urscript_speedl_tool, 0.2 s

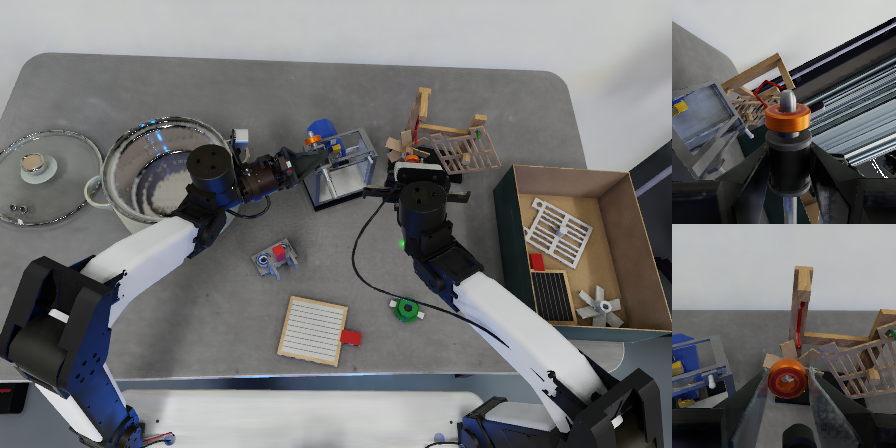R 169 636 414, 6 34 94, 100 0 -7, 27. L 9 618 413, 89 1 45, 21 -89 -39, 27. Camera 852, 5 90 43, 100 -6 0

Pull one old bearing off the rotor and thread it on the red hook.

speedl(in_tool([-0.001, 0.024, 0.094, -0.14, -0.04, 0.02]), a=5) # right
rq_move(255) # right
speedl(in_tool([0.000, 0.000, 0.000, 0.01, 0.00, 1.51]), a=5) # left
rq_move(255) # left
